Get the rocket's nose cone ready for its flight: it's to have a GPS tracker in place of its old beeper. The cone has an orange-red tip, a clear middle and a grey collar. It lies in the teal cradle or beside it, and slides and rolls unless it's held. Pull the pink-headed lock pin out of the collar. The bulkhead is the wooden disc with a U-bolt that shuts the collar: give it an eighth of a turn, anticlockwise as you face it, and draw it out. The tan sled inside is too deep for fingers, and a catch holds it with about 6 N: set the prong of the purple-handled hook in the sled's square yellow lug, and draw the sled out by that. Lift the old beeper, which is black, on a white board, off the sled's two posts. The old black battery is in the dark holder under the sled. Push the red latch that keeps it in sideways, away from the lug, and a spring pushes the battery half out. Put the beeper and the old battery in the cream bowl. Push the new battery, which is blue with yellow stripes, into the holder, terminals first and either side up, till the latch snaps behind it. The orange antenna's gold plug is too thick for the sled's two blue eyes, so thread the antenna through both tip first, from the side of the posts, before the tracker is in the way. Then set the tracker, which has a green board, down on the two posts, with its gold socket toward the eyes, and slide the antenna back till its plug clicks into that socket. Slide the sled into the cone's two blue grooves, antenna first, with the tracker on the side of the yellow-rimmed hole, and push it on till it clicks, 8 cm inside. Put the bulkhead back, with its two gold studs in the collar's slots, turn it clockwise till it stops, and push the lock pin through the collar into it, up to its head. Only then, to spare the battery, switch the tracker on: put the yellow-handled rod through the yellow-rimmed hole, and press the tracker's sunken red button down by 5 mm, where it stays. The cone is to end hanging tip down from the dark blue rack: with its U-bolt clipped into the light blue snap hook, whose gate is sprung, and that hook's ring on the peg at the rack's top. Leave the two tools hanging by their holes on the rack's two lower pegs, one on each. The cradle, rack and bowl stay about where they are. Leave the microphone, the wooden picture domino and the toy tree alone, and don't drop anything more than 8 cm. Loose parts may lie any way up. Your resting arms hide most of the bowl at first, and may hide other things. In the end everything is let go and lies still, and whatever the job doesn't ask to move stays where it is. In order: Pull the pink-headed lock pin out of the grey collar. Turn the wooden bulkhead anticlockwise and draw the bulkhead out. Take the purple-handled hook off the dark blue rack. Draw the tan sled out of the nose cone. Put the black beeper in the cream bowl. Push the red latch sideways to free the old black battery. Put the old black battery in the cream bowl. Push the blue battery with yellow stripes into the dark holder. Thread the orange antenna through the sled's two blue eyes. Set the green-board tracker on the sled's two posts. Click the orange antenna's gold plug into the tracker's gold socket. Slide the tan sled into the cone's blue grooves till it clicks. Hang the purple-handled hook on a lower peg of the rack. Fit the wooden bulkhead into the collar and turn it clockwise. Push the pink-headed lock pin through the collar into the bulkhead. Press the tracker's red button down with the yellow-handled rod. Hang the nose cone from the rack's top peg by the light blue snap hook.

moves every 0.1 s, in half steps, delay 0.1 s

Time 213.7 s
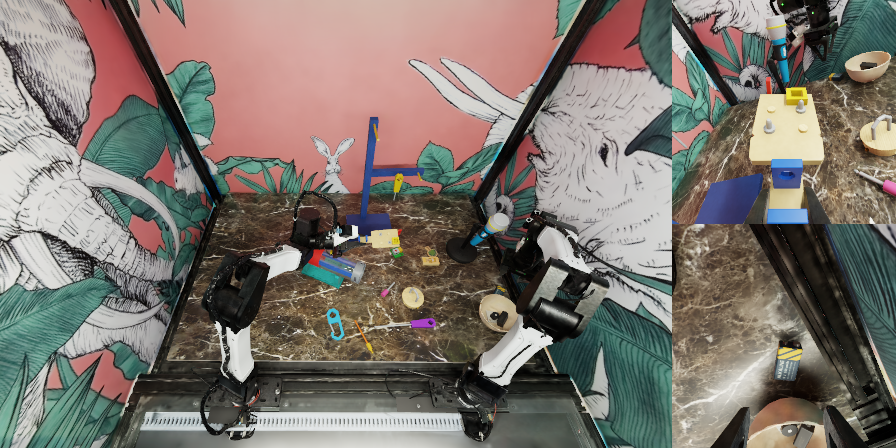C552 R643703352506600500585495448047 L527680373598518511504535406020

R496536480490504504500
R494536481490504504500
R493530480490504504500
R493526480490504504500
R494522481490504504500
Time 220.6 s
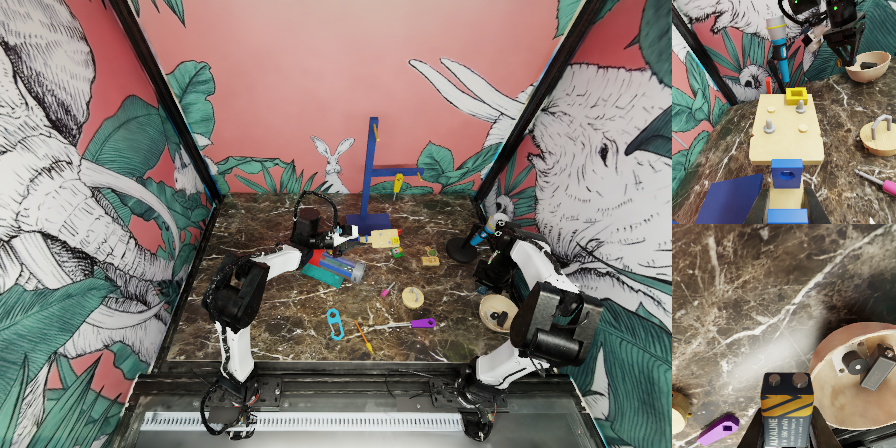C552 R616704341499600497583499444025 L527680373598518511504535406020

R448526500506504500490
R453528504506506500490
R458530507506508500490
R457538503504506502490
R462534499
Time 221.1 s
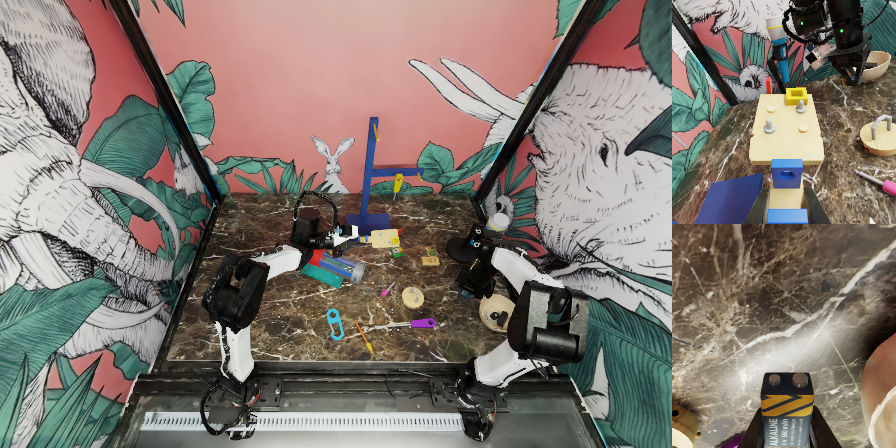C552 R605715342498600497583500444025 L527680373598518511504535406020

R475530498
R486524499
R492522499
R493514498
R493510498
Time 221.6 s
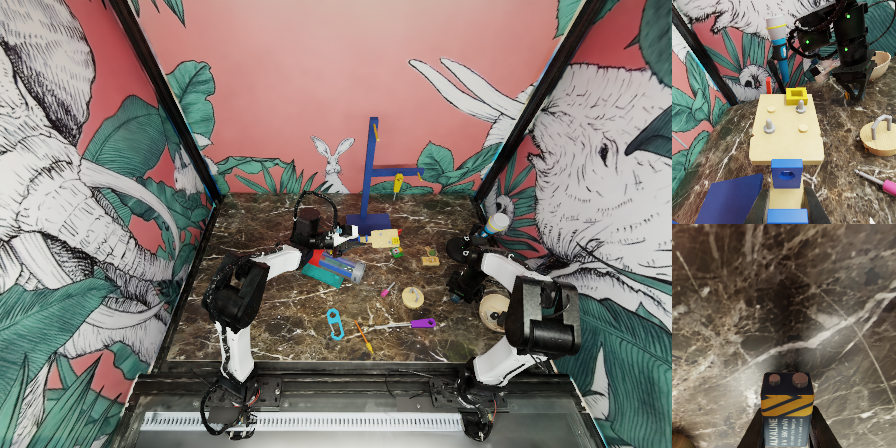C552 R603721342497600498582501442025 L527680373598518511504535406020

R493508495
R493510492
R492506491
R496502490497500497490
R502498490496498495490
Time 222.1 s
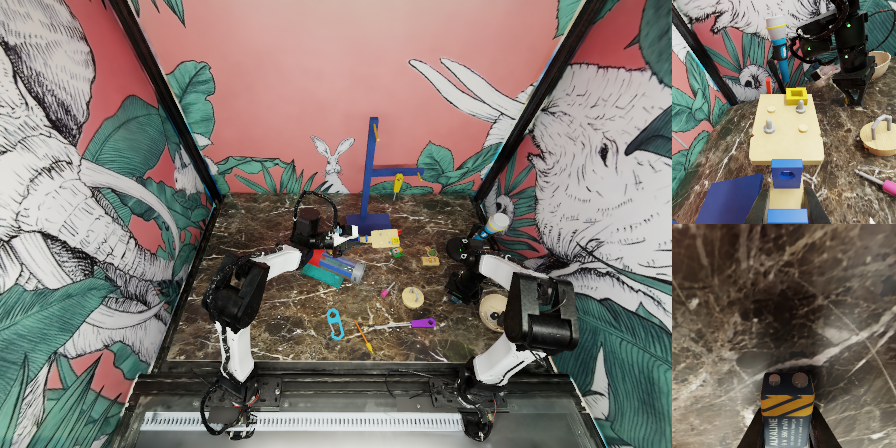C552 R603725343497600499581501442025 L527680373598518511504535406020

R501496489
R501496489
R501496489
R501496489
R501496489
R501496489
R501496489
R502496490
R502496490
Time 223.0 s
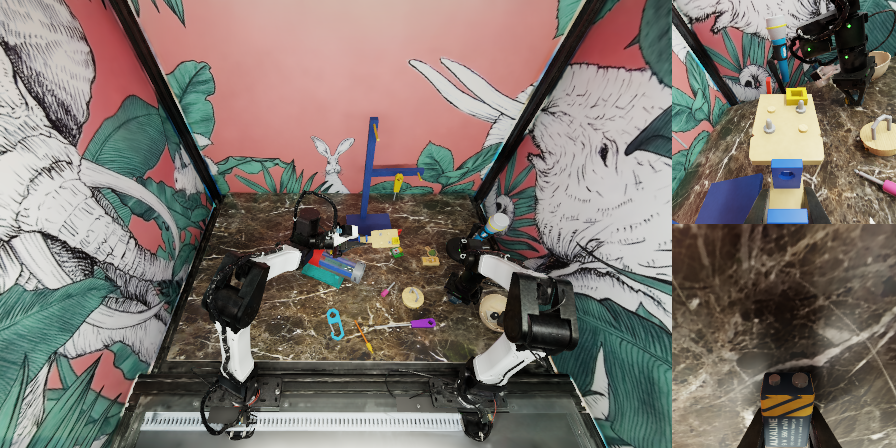C552 R603725343498600499582501442025 L527680373598518511504535406020

R502496493499500498530
R502496493499500498530
R502496493499500498526
R500496497
R498494501
R498494501
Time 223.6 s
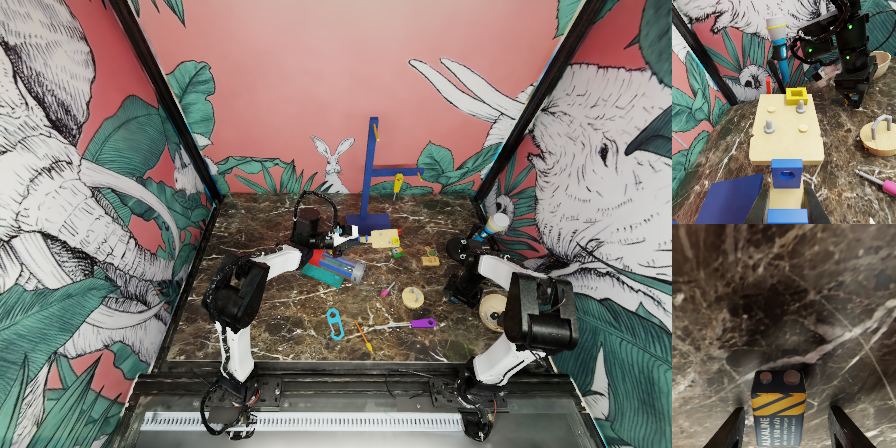C552 R603725342500600497582499443053 L527680373598518511504535406020

R497496503
R497498503
R498500501
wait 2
R497496500515500490500
R499492498528502481500
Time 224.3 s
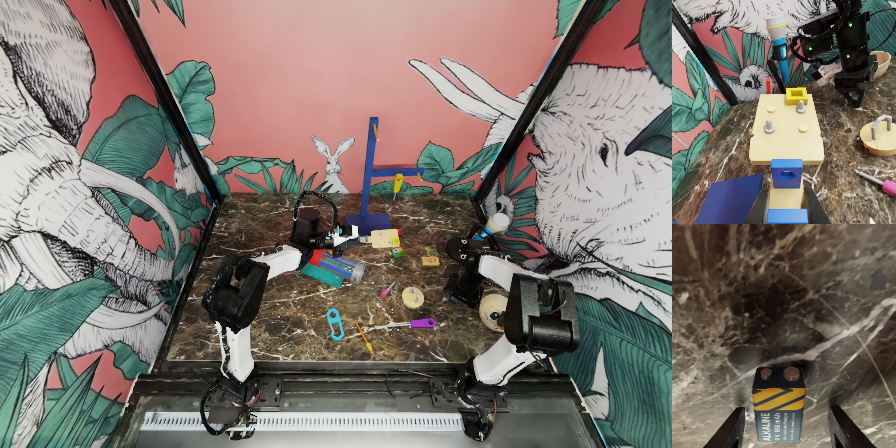C552 R603724342500600498582499443053 L527680373598518511504535406020

R500486500540502470500
R507482515548506467500
R511482525552508466500
R511484528551510467500
R509482526551510467500
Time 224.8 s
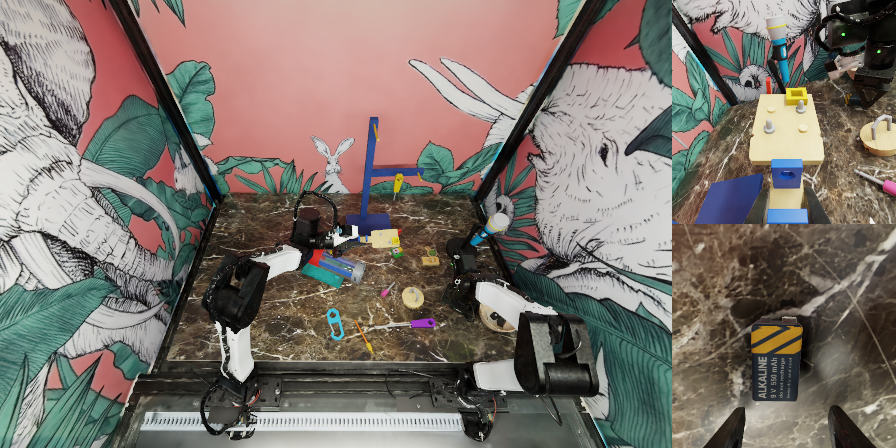C552 R600723336514597518583498445053 L527680373598518511504535406020

R511480528553510467500
R509476526555512469500
R509472526555512469500
R512472529544514478500
R511476528538512480500
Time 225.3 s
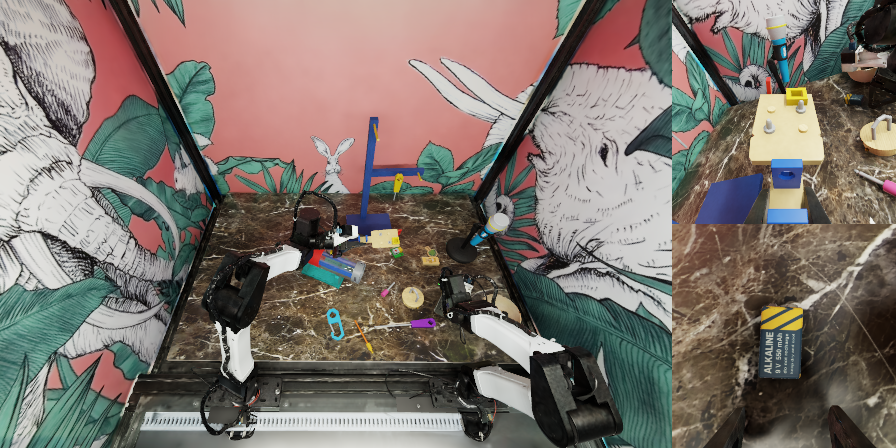C552 R599723335530586542584497446053 L527680373598518511504535406020

R508480525535510483500
R500484516534508484500
R502484517529508488500
R505478522525510492500
R510478523520510496500
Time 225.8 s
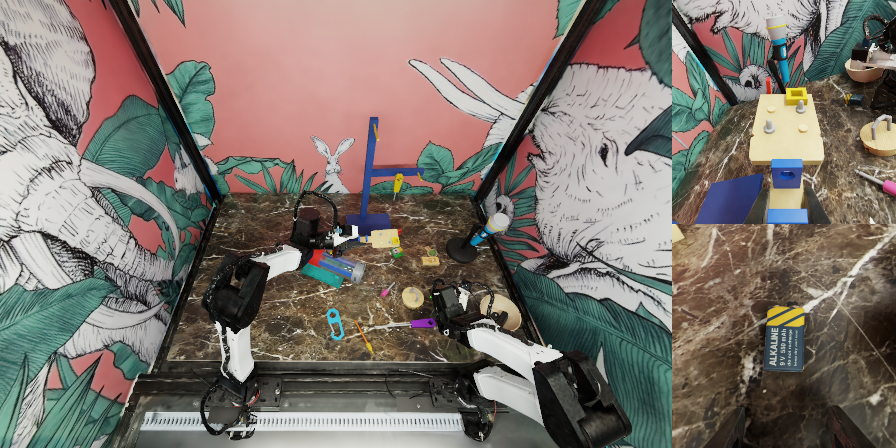C552 R598723335537577552584497445053 L527680373598518511504535406020

R509482519516508497500
R507486518513506497500
R507486515511506498500
R505490512509506498500
R504494507504504499500
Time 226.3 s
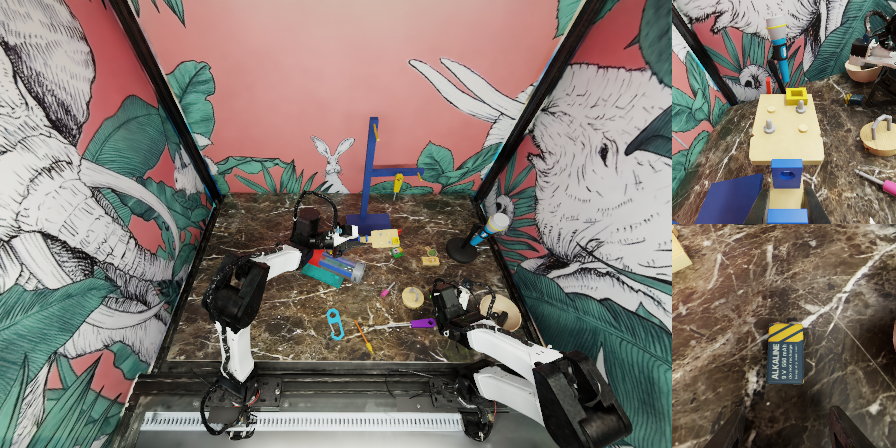C552 R599721337540573556582499443053 L527680373598518511504535406020

R501498504
hold
hold
hold
hold
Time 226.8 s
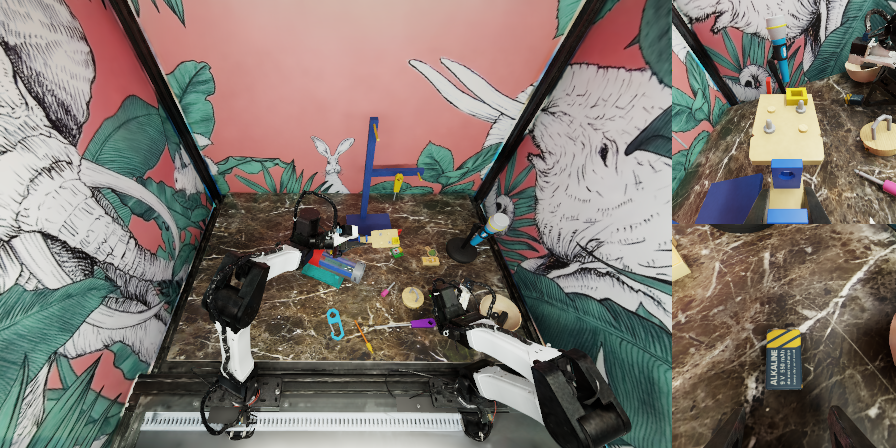C552 R599721337541572556581499442053 L527680373598518511504535406020

R502506509
R505514515498496501500
R507516520
R505514522500494503500
R500512518501492504500
R497512515501492504500
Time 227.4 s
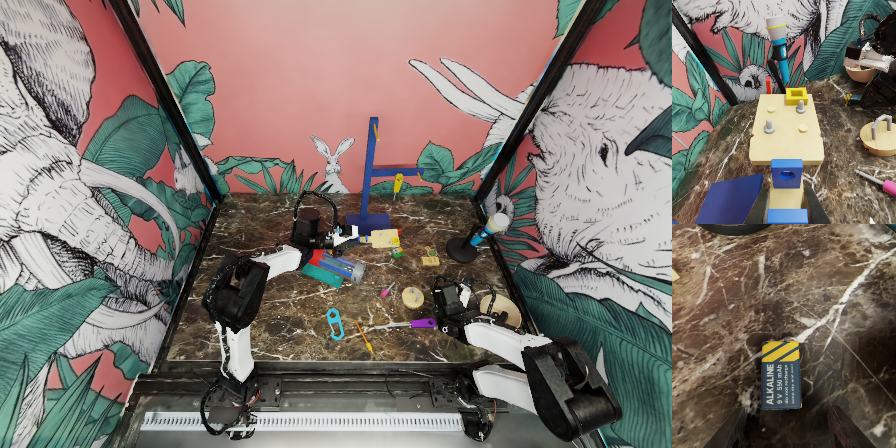C552 R601723340543571556580498440054 L527680373598518511504535406020

R499512514500492503500
R501516510497492503500
R502514509497496503500
R502510509500496503500
R498506507
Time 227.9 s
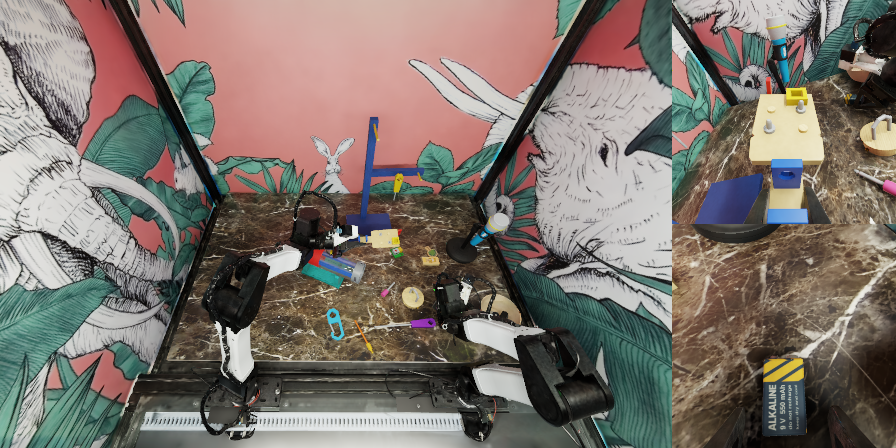C552 R603724342543571556580499440054 L527680373598518511504535406020

R495504504
R493506501498494504500
R494508500497496503500
R493508498497496503500
R494508500497496503500
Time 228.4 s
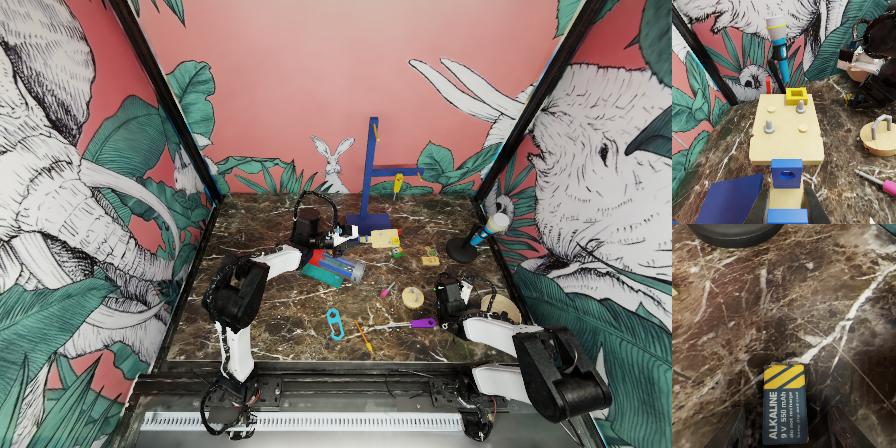C552 R603724343543570557580499440054 L527680373598518511504535406020

R494506500498496504500
R496504498
R497504497
hold
hold
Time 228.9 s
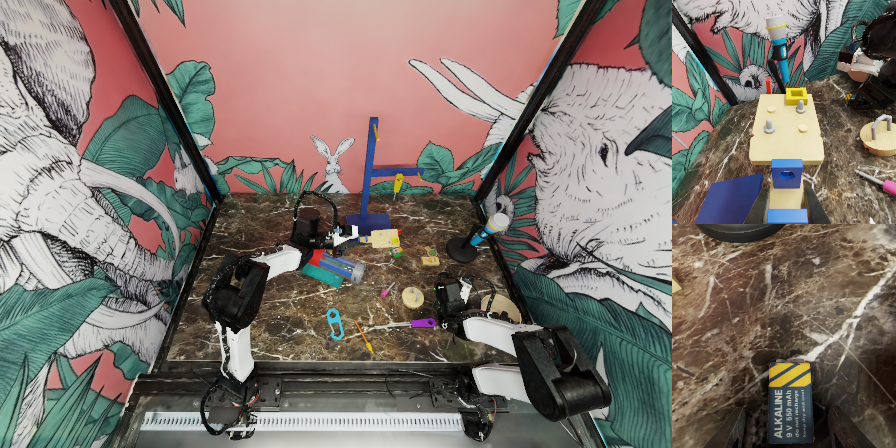C552 R602724343541571557581500442054 L527680373598518511504535406020

R500502497
R502502496
R502502496
R500502497
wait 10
R500502497499500498460
R500502497499500498460
R500502497499500498464
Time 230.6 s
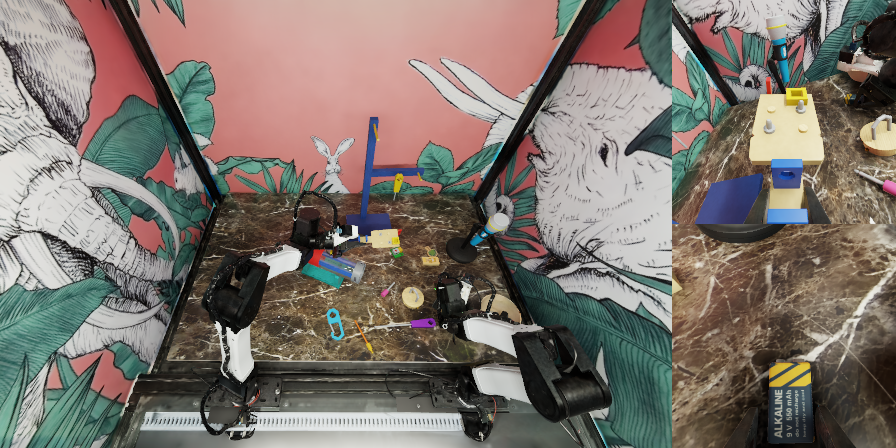C552 R602724343541571557581501442031 L527680373598518511504535406020

R503502497499500498476
R503502497499500498476
R503502497499500498476
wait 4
R499458498497498500490
R497416500
R489404509493484501490
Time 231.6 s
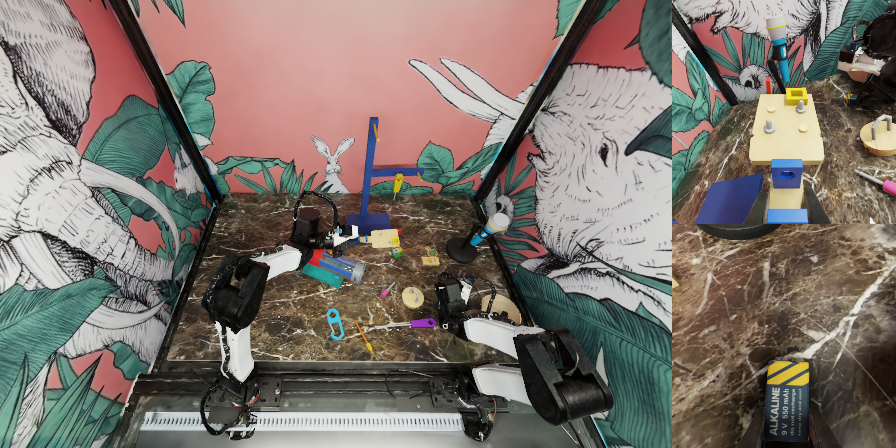C552 R603723342541572556581498442025 L527680373598518511504535406020

R481408527493472501490
R476446524480462499490
R471470522473454497490
R465468530477448498490
R465460539482446500490
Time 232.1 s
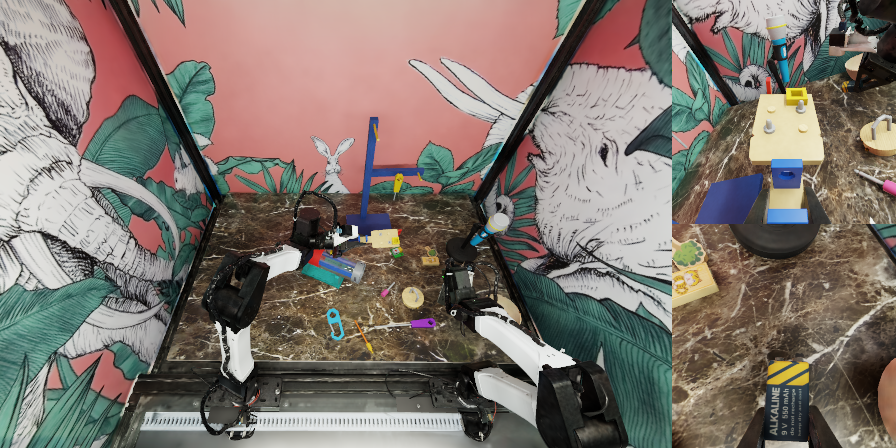C552 R600712343533578553590491457025 L527680373598518511504535406020

R461452544489444502490
R461448547491442502490
R460448548495440504490
R460448548497440503490
R458448547500440506490
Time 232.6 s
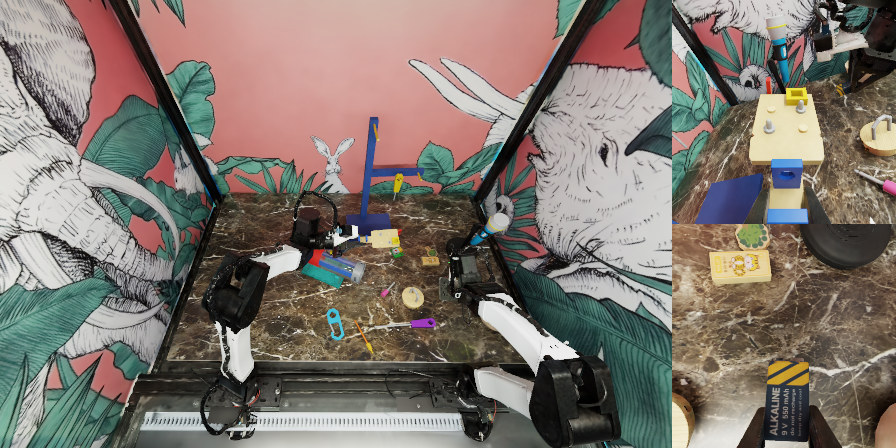C552 R596708347517586549599487489025 L527680373598518511504535406020

R458444547502438506490
R458444547505438506490
R458442547508438506490
R457442548511438506490
R457442548512438508490
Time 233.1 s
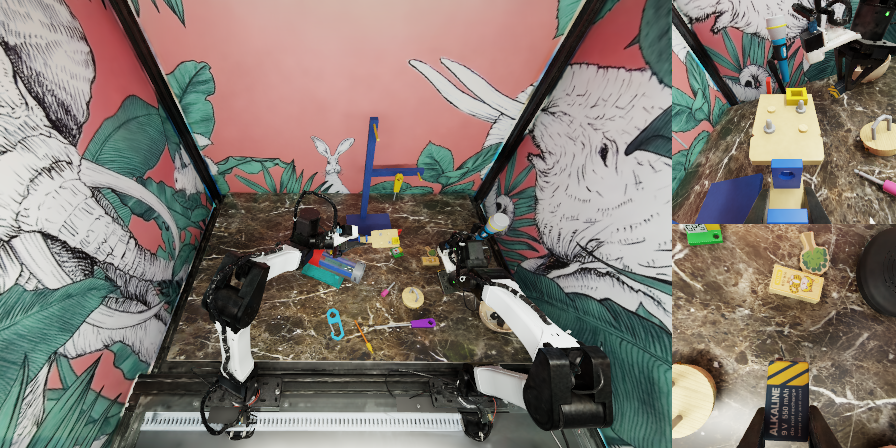C552 R591703352499589546596489524025 L527680373598518511504535406020

R457440548515438508490
R457440548518438508490
R455438546521436509490
R455438546522436510490
R455438546525438510490
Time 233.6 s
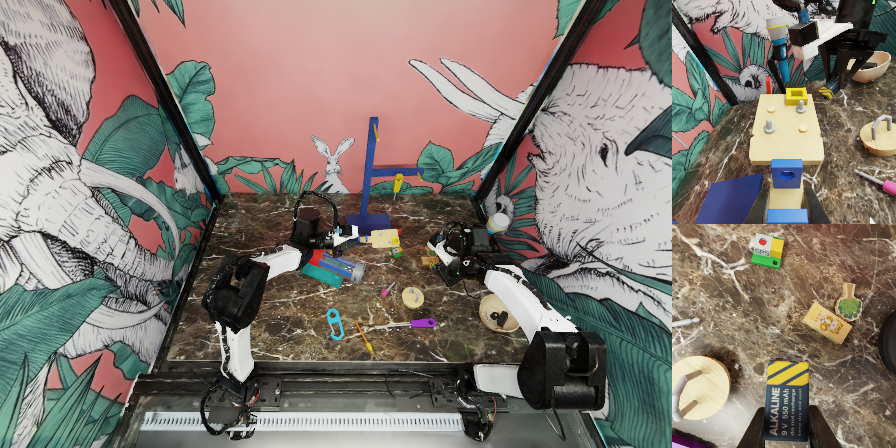C552 R586698357481588543583491555025 L527680373598518511504535406020

R456438544527438513490
R454436542530440514490
R456434544532440515490
R454434545534440515490
R456432544537440516490
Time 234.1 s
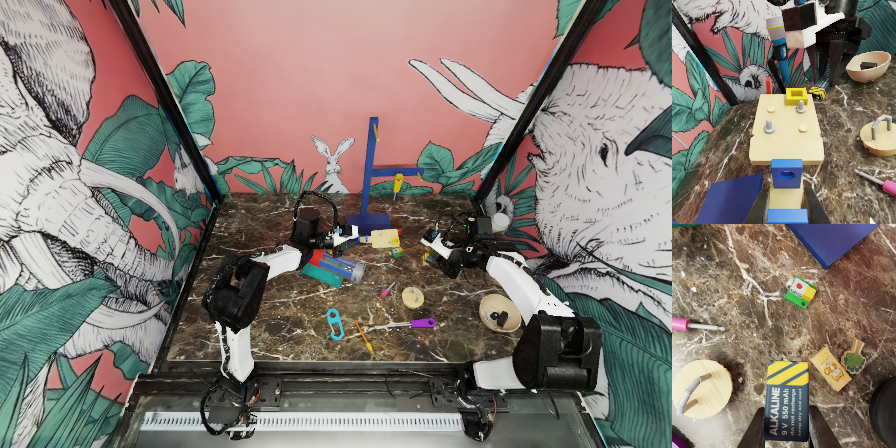C552 R581693363463584541560488579025 L527680373598518511504535406020

R456432541540442516490
R455432539540444516490
R456430541543444516490
R456428544546444516490
R458438537537458516490
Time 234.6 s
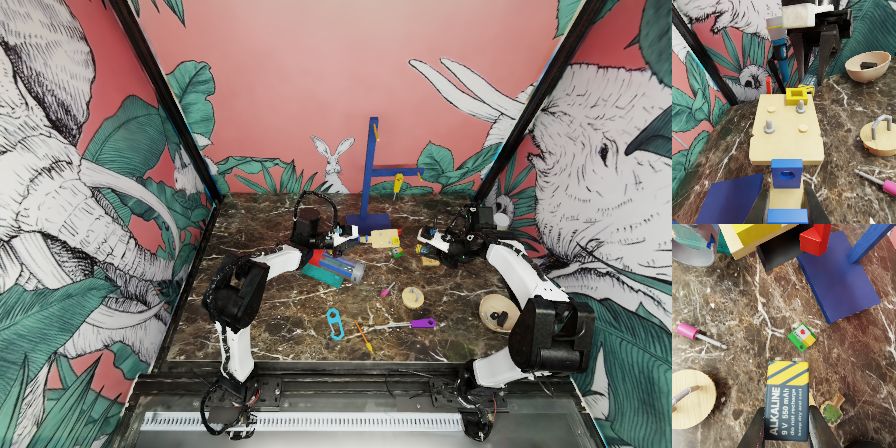C552 R575687368447575539534477591025 L527680373598518511504535406020

R460448527530470514490
R460456518523482512490
R463458521520486511490
R463462521518488511490
R464462523518490511490
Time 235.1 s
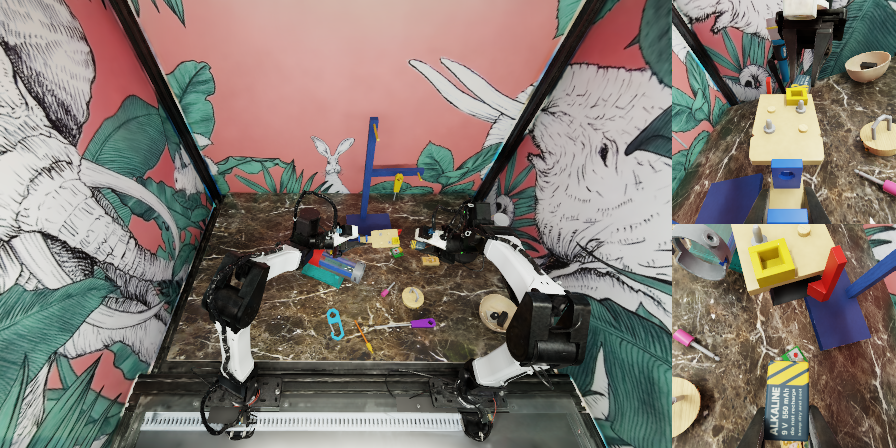C552 R571685371440571537522470593025 L527680373598518511504535406020

R467464523518492511490
R471466522515492511490
R479468518512494511490
R483470517512496511490
R483468517512496511490
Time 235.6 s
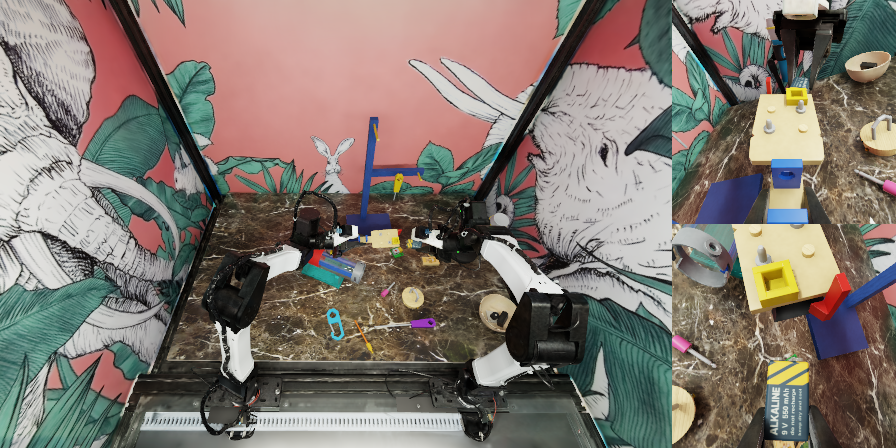C552 R569685371439570538520467592025 L527680373598518511504535406020

R483468517512496511490
R483468514510496512490
R485470513509496511490
R488476510507498508490
R494480508507498505490
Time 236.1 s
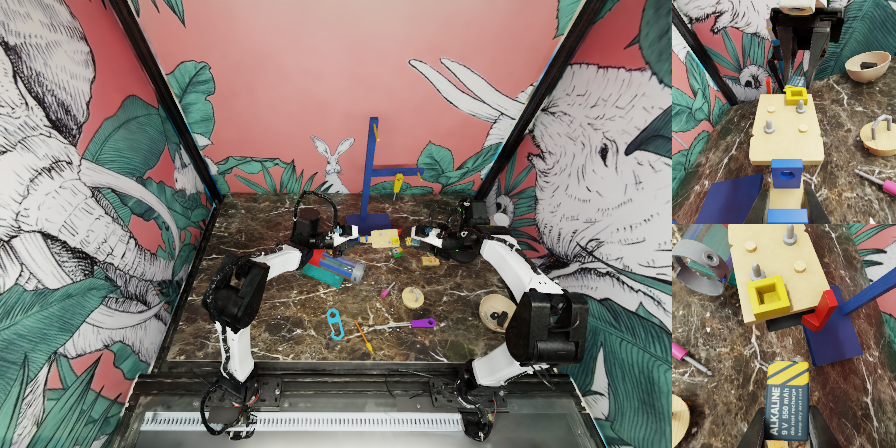C552 R567683372437567539520466592025 L527680373598518511504535406020

R497488505
R500494503
hold
hold
hold
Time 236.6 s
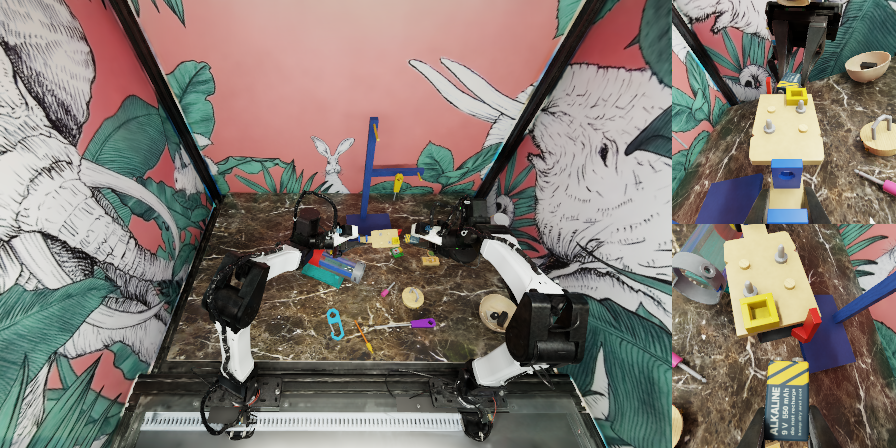C552 R566681373435564540520464591025 L527680373598518511504535406020

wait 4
R497502497498502491490
R492504497496502483490
R490504495493504480490
R498506494494504484490
R509512495492506488490
R513516494492506491490
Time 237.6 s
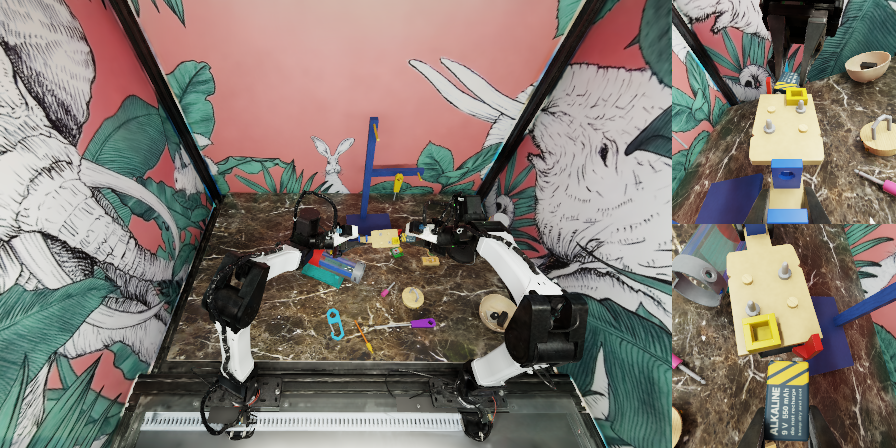C552 R563679374438568539516462591025 L527680373598518511504535406020

R510512496493506492490
R509510498495506494490
R507508499496504495490
R504504499
hold
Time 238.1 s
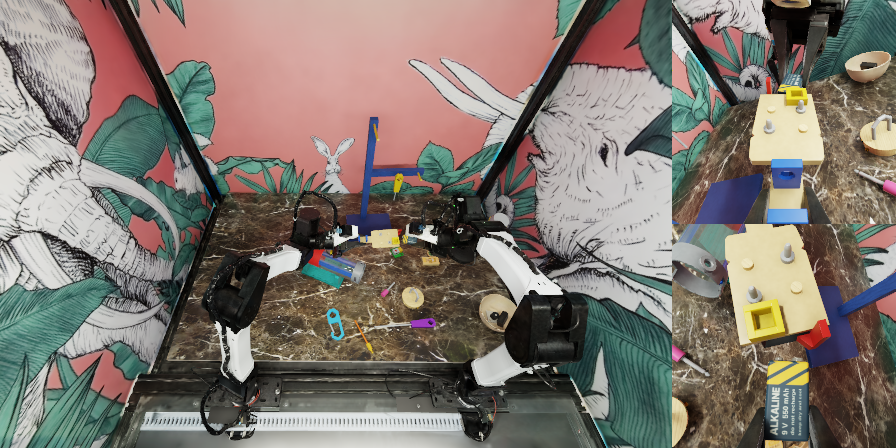C552 R565681373441571539518464592025 L527680373598518511504535406020

hold
hold
hold
R487504503502500499490
R477508507
R471506506502494496490
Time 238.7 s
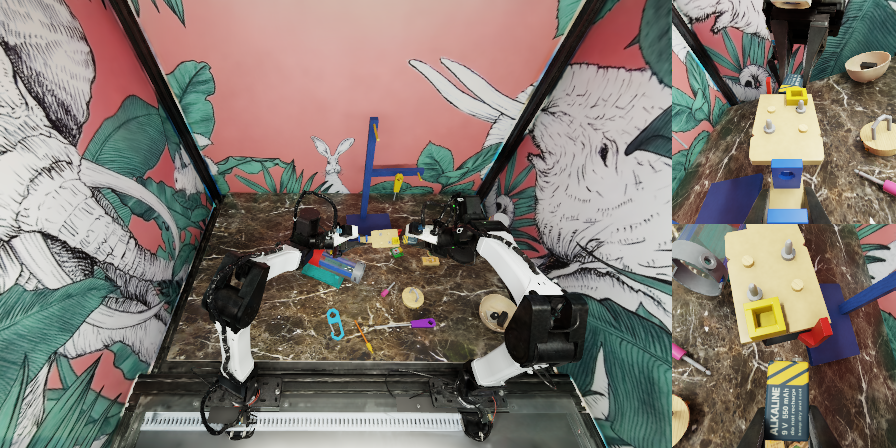C552 R564681373442572539518465592025 L527680373598518511504535406020

R471504506500488494490
R478500511499482493490
R480498507499476493490
R479498503500472494490
R480498499500476497490
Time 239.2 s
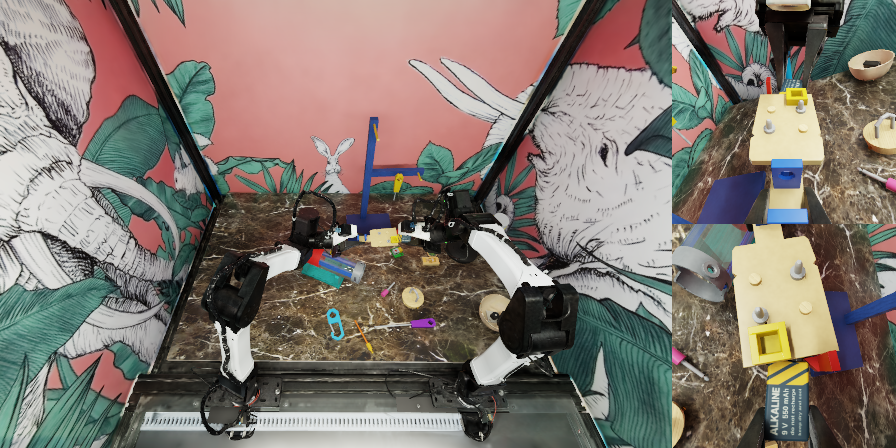C552 R560681375442575533510466593025 L526680375598518513506535407020

R477498498502474496490 L502500496
R473498499502472496490 L503500495
R472498501503472495490 L503500495
R476500497503478497490 L503500495
R485500492500484500490 L503500495
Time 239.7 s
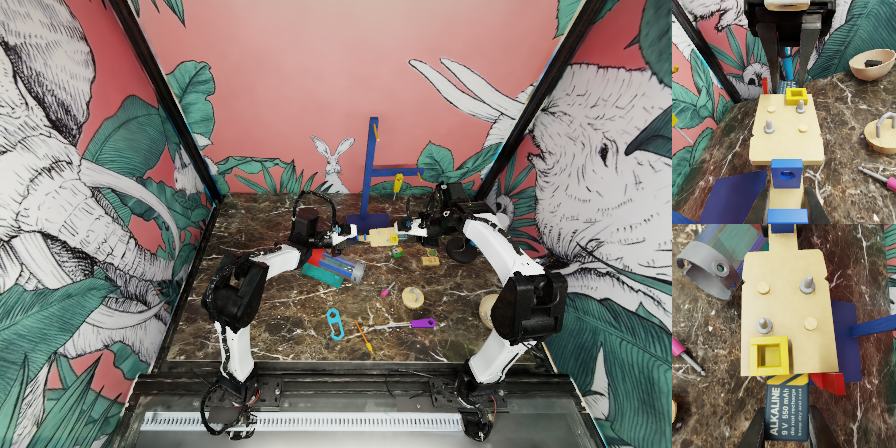C552 R557680377442577527496465594025 L525680375598518513506535407020

R491502492498490501490 L502500496
R492502494498492501490 L503500497
R492504497500494503490
R492504497500494503490
R492504497
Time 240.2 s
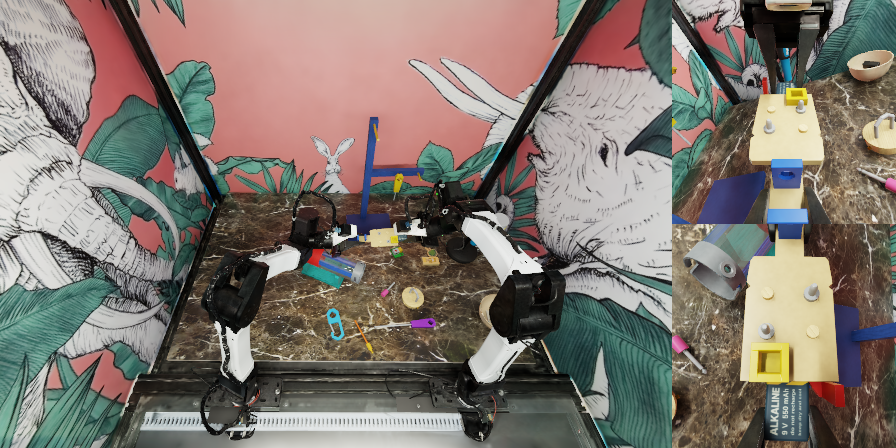C552 R557680376442578525493465593025 L526679374598518512505535407020

R492502497
R493502498
R495500497
R496500498
hold
